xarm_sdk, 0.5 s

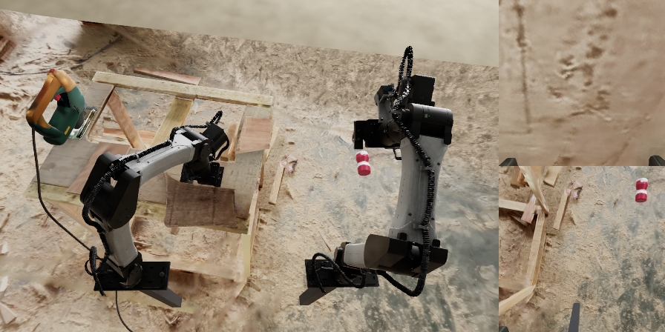R 276 -356 995, 48 -1 -88, -1 -100 1, 94. L 276 107 751, 5 1 -100, -15 -99 -1, 79. Camera -177 -20 1640, 50 -2 -87, -2 -100 1
right.set_servo_cartesian([275.8, -355.9, 995.4, 179.4, -28.8, -0.4])
right.set_gripper_position(850)
left.set_servo_cartesian([276.4, 107.3, 750.6, -179.2, -2.5, -8.5])
left.set_gripper_position(713)

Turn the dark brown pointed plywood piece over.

right.set_servo_cartesian([275.7, -355.8, 995.5, 179.5, -28.9, -0.4])
left.set_servo_cartesian([256.5, 111.8, 751.3, -179.1, -0.9, -8.7])
left.set_gripper_position(712)
